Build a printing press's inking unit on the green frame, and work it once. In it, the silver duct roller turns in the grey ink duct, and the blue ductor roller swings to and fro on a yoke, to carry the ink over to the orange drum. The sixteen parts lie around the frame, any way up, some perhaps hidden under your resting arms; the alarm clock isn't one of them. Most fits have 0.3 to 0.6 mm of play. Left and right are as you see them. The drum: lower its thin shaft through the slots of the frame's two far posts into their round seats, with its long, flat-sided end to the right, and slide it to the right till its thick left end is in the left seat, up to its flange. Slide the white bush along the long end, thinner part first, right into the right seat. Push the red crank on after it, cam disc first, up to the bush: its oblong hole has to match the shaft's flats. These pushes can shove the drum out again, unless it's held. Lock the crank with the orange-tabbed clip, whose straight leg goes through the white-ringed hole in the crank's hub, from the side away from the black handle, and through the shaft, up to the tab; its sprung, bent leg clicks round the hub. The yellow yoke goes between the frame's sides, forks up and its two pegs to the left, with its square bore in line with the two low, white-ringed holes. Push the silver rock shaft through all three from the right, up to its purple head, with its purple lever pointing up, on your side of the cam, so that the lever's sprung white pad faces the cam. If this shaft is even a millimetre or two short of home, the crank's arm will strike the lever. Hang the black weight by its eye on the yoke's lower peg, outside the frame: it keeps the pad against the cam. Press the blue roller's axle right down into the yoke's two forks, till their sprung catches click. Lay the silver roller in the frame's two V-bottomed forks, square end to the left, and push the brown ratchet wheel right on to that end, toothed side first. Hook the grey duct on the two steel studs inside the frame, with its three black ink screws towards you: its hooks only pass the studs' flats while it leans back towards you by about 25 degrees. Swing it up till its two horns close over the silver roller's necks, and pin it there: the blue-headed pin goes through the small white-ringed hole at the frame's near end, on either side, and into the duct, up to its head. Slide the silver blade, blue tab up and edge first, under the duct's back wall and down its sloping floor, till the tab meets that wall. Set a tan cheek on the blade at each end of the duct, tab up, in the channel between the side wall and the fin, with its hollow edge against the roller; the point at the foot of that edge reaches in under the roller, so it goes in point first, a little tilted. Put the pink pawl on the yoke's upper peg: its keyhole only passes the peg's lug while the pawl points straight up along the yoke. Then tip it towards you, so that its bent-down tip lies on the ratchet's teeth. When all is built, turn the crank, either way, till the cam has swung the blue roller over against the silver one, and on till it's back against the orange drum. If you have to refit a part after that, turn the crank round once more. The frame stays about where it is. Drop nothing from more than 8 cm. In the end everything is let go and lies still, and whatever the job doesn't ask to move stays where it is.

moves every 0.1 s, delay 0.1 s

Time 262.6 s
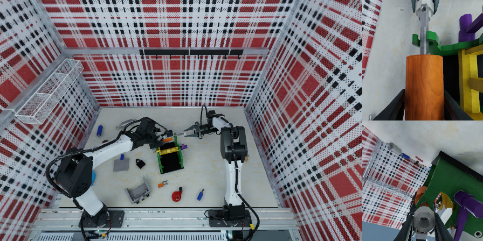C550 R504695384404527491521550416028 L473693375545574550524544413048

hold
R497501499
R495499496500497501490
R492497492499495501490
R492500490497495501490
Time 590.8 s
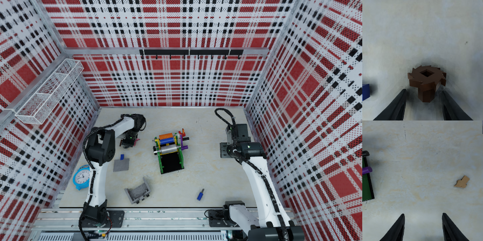C550 R555673344500587548600500500050 L409720382450587499497500600047

L489498503500502506500
L489498503500501506500
L489498503500501506500
L489498503500501506500
L489498503500501506500
L489498503500501506500
L489498503500501506500
L491499502500501505500
L494500502500501504500
L497501501
L499501501
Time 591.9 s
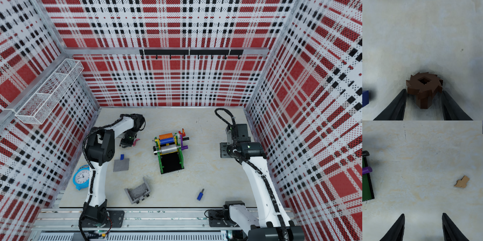C550 R555673344500587548600500500050 L406719383446584499498499600047

hold
L500502500
L500502500
L500502500
L500502500
L500502500
L500502500
L500502500
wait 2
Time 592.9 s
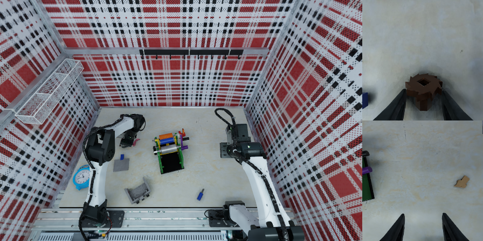C550 R555673344500587548600500500050 L406719383446584499498500600047

L501501500500500500460
L501500500500500500460
L500500500500500500474
L501500500500500499482
L501500500500500499482
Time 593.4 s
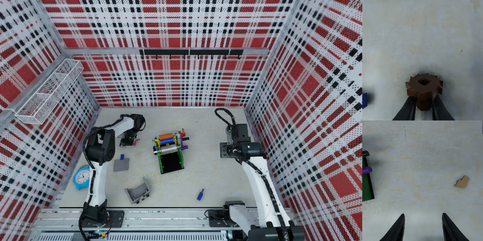C550 R555673344500587548600500500050 L406719383446584499498500600020

L501500500500500499482
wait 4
L501488500
L501475499
L503469497499506499490
L506465495498512498490
L510468492497519497490
L512471489497523496490
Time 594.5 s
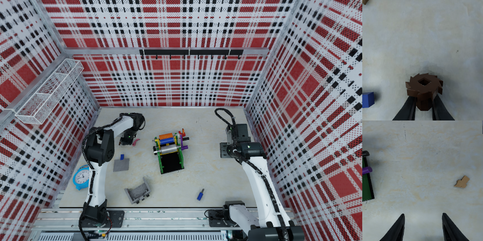C550 R555673344500587548600500500050 L406714382446584500506503600020

L516477490497526494490
L519481493498527493490
L519483496499528493490
L520483497499528493490
L520483498499529493490
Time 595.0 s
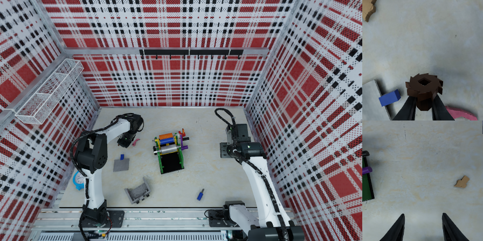C550 R555673344500587548600500500050 L409711376451587509536511593020

L521483499500529492490
L521483498500529492490
L521483497500529492490
L522483498500529492490
L522483497499529492490
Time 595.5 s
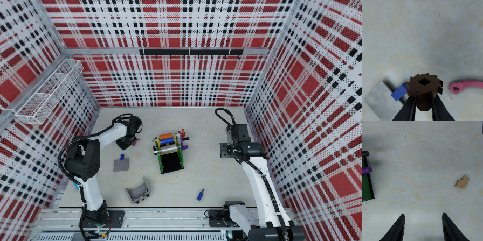C550 R555673344500587548600500500050 L414708372462591518565513575020

L522483497499529492490
L522483496500529492490
L522484495500529492490
L523484495500530492490
L523483496500530492490
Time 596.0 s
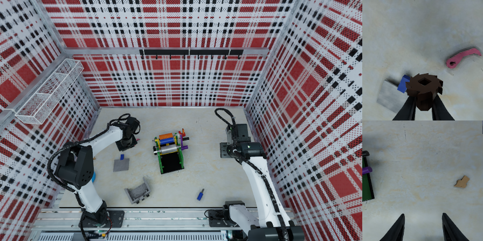C550 R555673344500587548600500500050 L418706368474594521586513549020

L523483495500530492490
L523483495500530492490
L523483494500530492490
L524484493500530492490
L523484492499529491490
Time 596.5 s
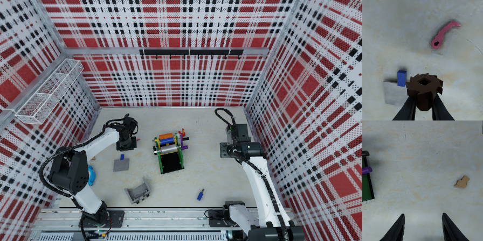C550 R555673344500587548600500500050 L423704365487597522598509516020

L523484490499529491490
L523484490498530491490
L522483490499530491490
L521482489499530491490
L522480490500529491490
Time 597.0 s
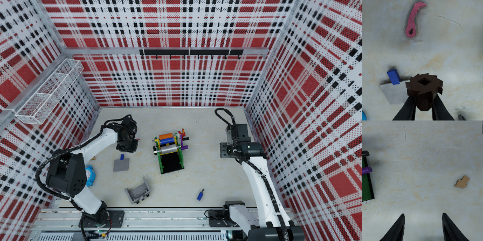C550 R555673344500587548600500500050 L428703360499599516598504482020

L523479491500529491490
L523478492500529490490
L523476494500529490490
L523477493500529490490
L523479492499529490490
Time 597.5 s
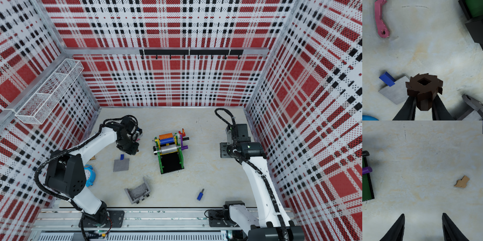C550 R555673344500588548600500500050 L433699356509599509587496452020

L523482490498530490490
L524484489498530490490
L524486489497530490490
L524486488496530490490
L524485488496529490490
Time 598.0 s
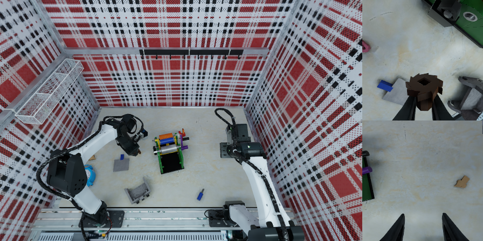C550 R555673344500587548600500500050 L437696352516599498566488426020

L524485487496529490490
L524485486496529490490
L523485485495529490490
L524486488496525490490
L523488490496520491490
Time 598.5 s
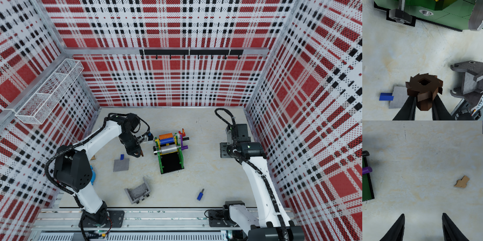C550 R555673344500587548600500500050 L442694349518597486537480409020

L522489492497515492490
L519489493498510492490
L518490496499506493490
L519490498499503493490
L521490500499501494490
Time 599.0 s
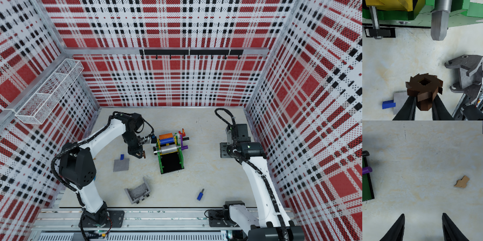C550 R555673344500587548600500500050 L445694347518597481525477406020

L521491500499501494490
L518491499499500494490
L514491498499499494490
L512491498499499494490
L512491498499499494490
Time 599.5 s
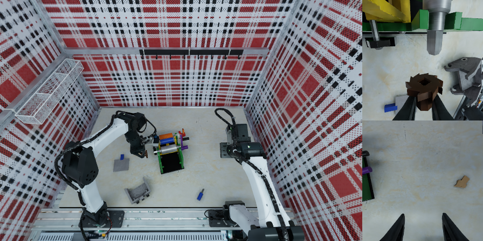C550 R555673344500587548600500500050 L448694348518596481523477405020

L512491498499499494490
L512491498499499494490
L512491498499499494490
L510492498499499495490
L507494498499499497490
L504497499
L502498499
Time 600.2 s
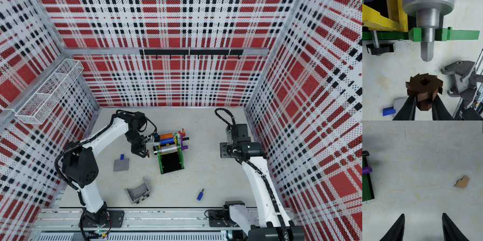C550 R555673344500587548600500500050 L450692347522595480523475406020

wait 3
L503499500
L506498501
L507498502
L507499502
L506501502
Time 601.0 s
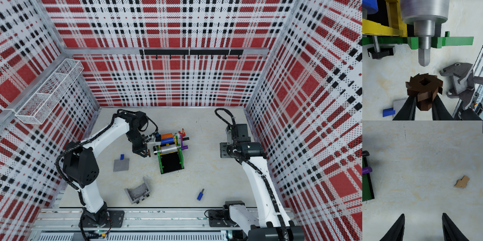C550 R555673344500587548600500500050 L453691347523595481522475406020

L506501501
L506501502
L506501502
L504500502
L502501501
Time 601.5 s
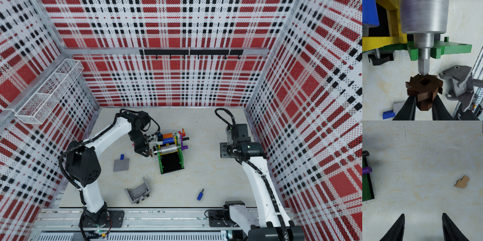C550 R555673344500587548600500500050 L455691348523595480523475406020

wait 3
L501501500504501501490
L501502500507501502490
L501502502504501501490
L498500505501500500490
L497496507497499498490
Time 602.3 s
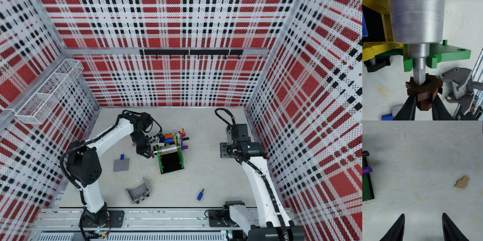C550 R555673344500587548600500500050 L456692347522595480522475406020

L499496507494499497490
L499498504498500499490
L499499499503501501490
L500498497508501502490
L499498497511501502490
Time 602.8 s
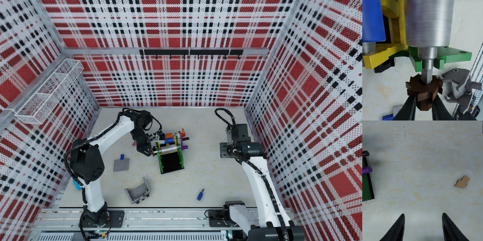C550 R555673344500587548600500500050 L457692348524595478523472407020

L499497499506501501490
L499496501501500500490
L498497505496500499490
L499498505492500498490
L500501506498500499490
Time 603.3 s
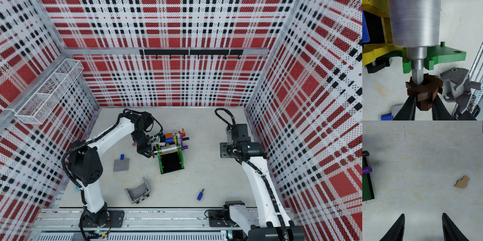C550 R555673344500587548600500500050 L457691347522595476522472407020

L501501507506500499490
L503498506512500500490
L502497508516500501490
L503493507511500499490
L504492507504500497490
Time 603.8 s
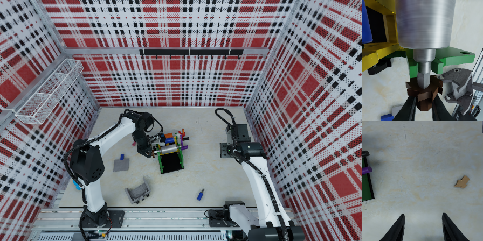C550 R555673344500587548600500500050 L457693347520596480523476406020

L505493505497500495490
L505494504493501494490
L507497503497501495490
L507499504504501496490
L507498505507501497490
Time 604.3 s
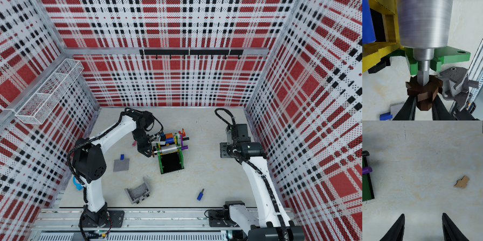C550 R555673344500588548600500500050 L457692348520595475524470408020

L506498505507501497490
L506496505507501497490
L505495504507501497490
L505495505507501497490
L505495505506501497490
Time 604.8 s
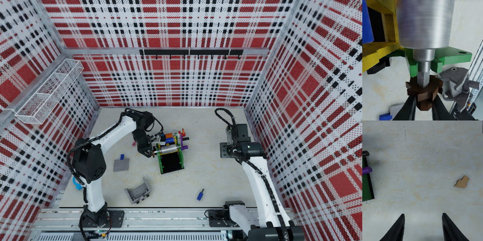C550 R555673344500588548600500500050 L457692347520595475524470407020

L505495504506501497490
L505495505506501497490
L505495505506501497490
L505495505506501497490
L506495505506501497490
L506495505506501497490
L506495505506501497490
L506495505507501497490
L506495505507501497490
L505495504506501497490
L505495504505501497490
L505495504505501496490
